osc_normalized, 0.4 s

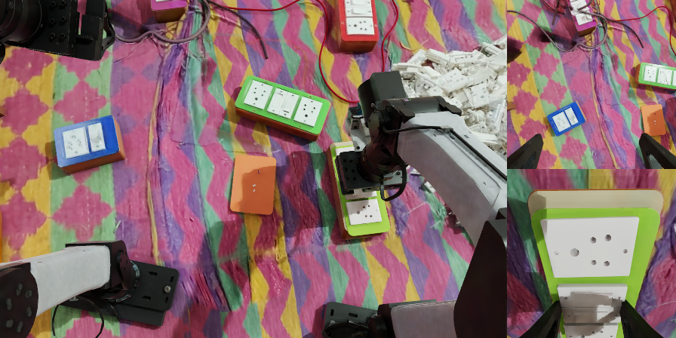R 245 -158 47, -3 -1 -100, 30 -95 0, 58. L 279 277 323, 50 1 -87, 0 -100 -1, 94. Camera 12 -6 704, 32 6 -94, 19 -98 0

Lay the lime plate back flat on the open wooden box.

[0.003, 0.003, 0.018, -0.004, -0.011, 0.001, -0.06, 0.000, 0.000, 0.000, 0.000, 0.000, 0.000, -1.00]
